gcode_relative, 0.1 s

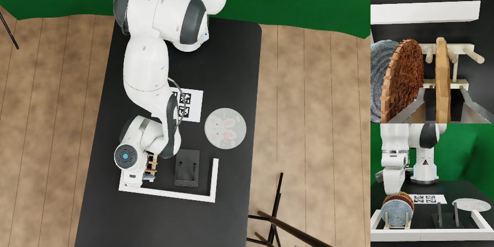R 545 -148 99, -1 0 -100, -100 9 1, 9. Camera 582 24 1242, -17 -1 -99, -5 100 0

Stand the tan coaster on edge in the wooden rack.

G91 G1 X0.0 Y0.0 Z0.0 A0.0 B0.0 C0.0 S21.1
